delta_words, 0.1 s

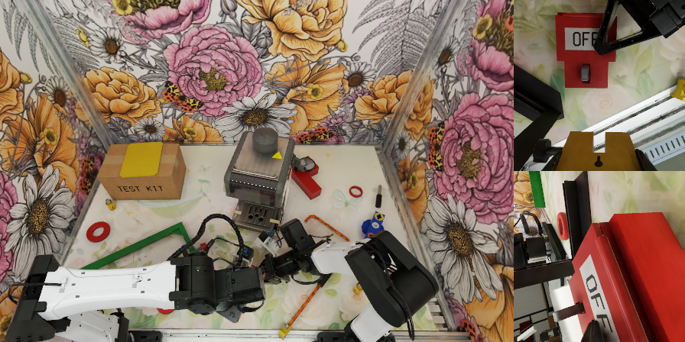R -14 825 283, -84 49 -22, 47 87 13, 0. L -65 719 204, 14 96 23, 88 -1 -48, 52. Camera 883, 0 77 64, 100 1 0

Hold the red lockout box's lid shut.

R right 1 down 2 near 1 tipaway 0 L right 2 down 6 away 8 tipaway 0 close 41
